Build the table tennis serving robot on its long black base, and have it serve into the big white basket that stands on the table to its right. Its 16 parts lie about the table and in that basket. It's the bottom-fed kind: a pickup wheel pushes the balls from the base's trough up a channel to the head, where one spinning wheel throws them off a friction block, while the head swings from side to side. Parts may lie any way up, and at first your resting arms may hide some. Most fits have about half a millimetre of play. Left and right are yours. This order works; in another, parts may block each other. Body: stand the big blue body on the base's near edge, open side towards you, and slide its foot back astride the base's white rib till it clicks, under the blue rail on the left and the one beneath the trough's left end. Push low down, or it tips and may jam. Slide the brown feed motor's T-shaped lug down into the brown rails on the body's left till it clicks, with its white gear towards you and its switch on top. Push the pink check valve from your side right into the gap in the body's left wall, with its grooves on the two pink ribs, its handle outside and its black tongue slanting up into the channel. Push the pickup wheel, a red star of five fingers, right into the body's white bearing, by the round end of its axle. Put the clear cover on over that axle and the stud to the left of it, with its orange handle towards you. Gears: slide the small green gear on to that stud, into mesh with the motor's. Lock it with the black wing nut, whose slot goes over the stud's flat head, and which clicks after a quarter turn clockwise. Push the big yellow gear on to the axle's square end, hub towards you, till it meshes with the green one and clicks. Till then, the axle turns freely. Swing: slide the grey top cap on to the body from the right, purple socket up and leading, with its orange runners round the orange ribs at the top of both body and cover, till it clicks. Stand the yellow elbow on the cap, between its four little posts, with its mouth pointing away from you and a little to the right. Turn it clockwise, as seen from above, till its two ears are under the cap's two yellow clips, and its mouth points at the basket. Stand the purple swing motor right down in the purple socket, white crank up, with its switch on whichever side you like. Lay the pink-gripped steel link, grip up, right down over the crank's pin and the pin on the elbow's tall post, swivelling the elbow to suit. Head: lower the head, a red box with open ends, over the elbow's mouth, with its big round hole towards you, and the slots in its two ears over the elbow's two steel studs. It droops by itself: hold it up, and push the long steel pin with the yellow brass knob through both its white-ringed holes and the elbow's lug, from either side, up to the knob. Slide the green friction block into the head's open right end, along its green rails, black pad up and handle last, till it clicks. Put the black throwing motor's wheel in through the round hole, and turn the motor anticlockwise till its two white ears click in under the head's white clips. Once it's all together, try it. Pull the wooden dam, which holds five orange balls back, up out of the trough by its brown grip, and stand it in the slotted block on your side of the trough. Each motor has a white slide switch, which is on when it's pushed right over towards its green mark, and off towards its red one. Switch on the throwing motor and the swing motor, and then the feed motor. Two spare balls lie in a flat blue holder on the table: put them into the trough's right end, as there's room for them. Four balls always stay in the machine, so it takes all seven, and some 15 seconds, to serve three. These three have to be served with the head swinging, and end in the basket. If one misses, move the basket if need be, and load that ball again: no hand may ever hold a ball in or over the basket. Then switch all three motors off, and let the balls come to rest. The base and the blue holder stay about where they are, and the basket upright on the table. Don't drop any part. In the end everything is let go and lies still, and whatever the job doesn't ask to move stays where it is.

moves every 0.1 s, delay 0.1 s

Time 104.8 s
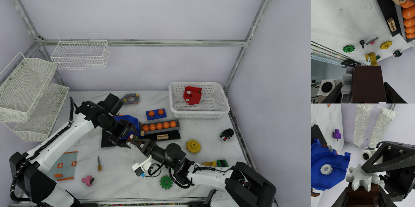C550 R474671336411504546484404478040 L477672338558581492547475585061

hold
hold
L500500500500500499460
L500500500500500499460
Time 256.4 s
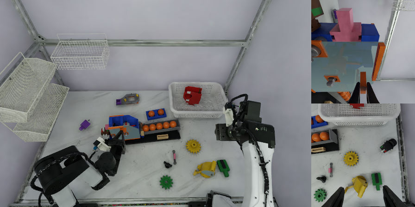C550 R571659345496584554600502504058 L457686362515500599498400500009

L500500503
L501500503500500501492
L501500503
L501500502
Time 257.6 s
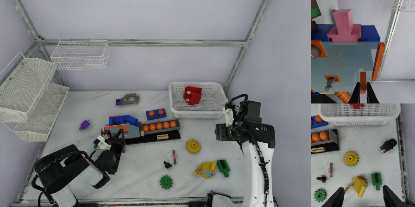C550 R571659345496584554600502504058 L456686364514500599498400500009

L500500504
L500501503
L500500502
L501500501
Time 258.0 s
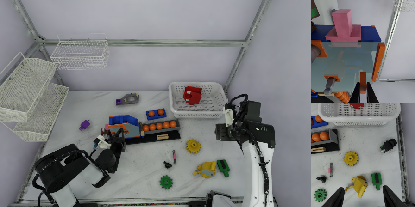C550 R571659345496584554600502504058 L456686365515500599498400500009

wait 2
L500500503
L500500505
L499500507
L499500509
L499500508
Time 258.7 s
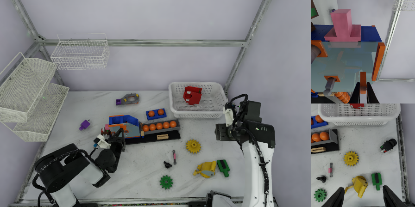C550 R571659345496584554600502504058 L456686365515500599498400500009

L500500506
L500500505
L499500506
L499500506
L499500505
L499500506
L499500506
L499500505
L499500505
L499500505
L499500505
L499500505
L499500508500499501493
L499500510
L499500509
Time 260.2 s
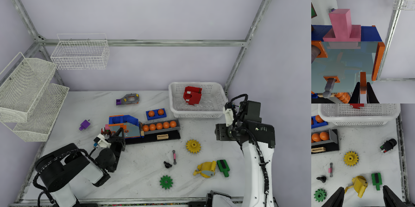C550 R571659345496584554600502504058 L456686366516500599499400500009

L499500508
L499500508
L499501508
L499501508
L499500508
L499500508
L499501508
L499501508
L499500508
L499500508
L499501508
L499501508
L499500511501499501493
L499500513
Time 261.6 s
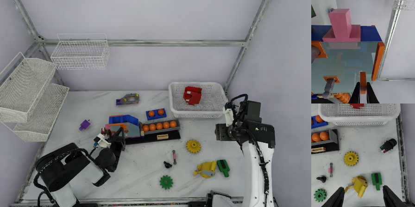C550 R571659345496584554600502504058 L456686366516499599499400499009

L499500513
L499500512
L499500510
L499500509
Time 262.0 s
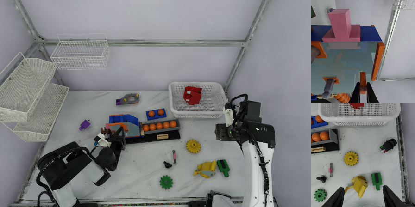C550 R571659345496584554600502504058 L456686367516498599499400499009

L499500509
L499500509
L499500509
L499500509
L499500509
L499500509
L499500509
L499500509
L499500509
L499500506
L500500503
L500500503
L500500501500500500492
L501500498
L501500498
L500500498
L501500498
L501500498
L501500498
L501500498
L501500498
L501500498
L501500498
L501500498
L501500498
L501500498
L501500498
L501500498
L501500498
L501500498
L501500498
L501500498
L501500498
L501500498
L501500498
L501500498
L501500498
L501500498
L501500498
L501500498
L501500498
L501500498
L501500498
L501500498
L501500498
L501500498
L501500498
L501500498
L501500498
L501500498
L501500498
L501500498
L501500498
L500500499
L498500501
L498500500500500500523
L498500500500499500523
L498500500500499500518
L499503497
L499505496
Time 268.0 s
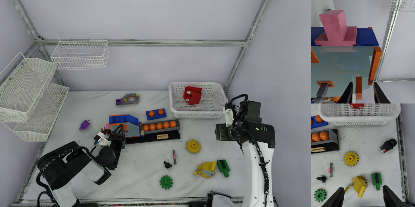C550 R571659345496584554600502504058 L456685368515497599498400497030

L499505496
L499505496
L499505496
L499505496
L499505496
L499505496
L499505496
L499504497
L499503498
hold
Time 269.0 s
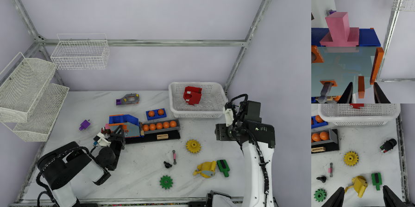C550 R571659345496584554600502504058 L456686368515498599499400498030

hold
L499501494
L499501489
L498500483
L498496482
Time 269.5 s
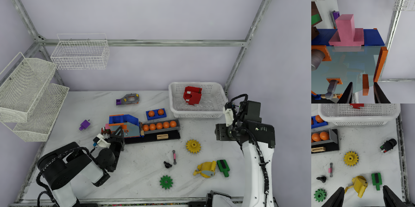C550 R571659345496584554600502504058 L455688366516501599501400501030

L496490485503499497500
L495488488504499497500
L496488489504499496500
L497489489504499496500
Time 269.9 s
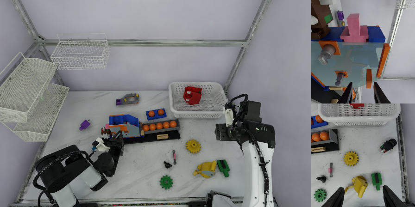C550 R571659345496584554600502504058 L455689361516502599502400502030

L497489489504499496500
L497489490504499496500
L496489490504498496500
L497489492504498496500
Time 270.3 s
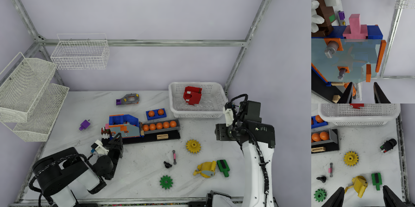C550 R571659345496584554600502504058 L455689358517503599503400503030

L497489495504499496500
L497489498505499496500
L497489498505499496500
L498489499505499496500
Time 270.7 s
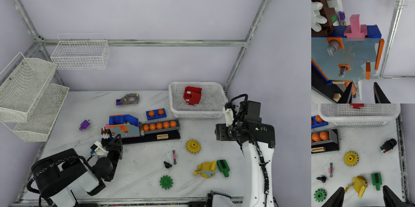C550 R571659345496584554600502504058 L455689357516503599503400503030

L498489499505499496500
L498490499504499496500
L499492499504499497500
L499494500503499497500
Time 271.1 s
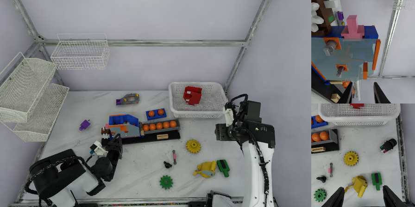C550 R571659345496584554600502504058 L454688356516502599502400502030

L500495500503499497500
L500494499503500497500
L501495499503500497500
L501495499503500497500
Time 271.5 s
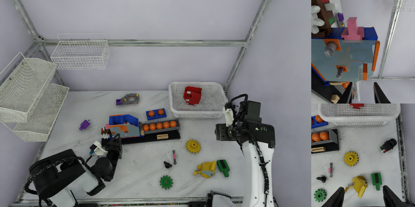C550 R571659345496584554600502504058 L454688356515502599502400502030

L501495499503500497500
L501495499503501497500
L501495500503501497500
L501495500503501497500
L501495500503501497500
R485504500497495500505 L501494500502501497500
R471508500494489501505 L501494500502501497500
R465510500492487502500 L501495500502501497500
R465517498490489502506 L501495500502501497500
R466521498490490501506 L501495500502501497500
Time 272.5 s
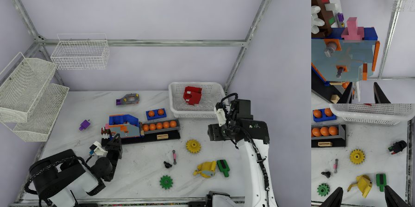C550 R562661346489586550599503516064 L454688356515502599502400502030

R464524497491489500500 L501494500502501497500
R475523497492493500500 L501495500502501497500
R476524496492494499505 L501495500502501497500
R474523496493493498505 L501495500502501497500
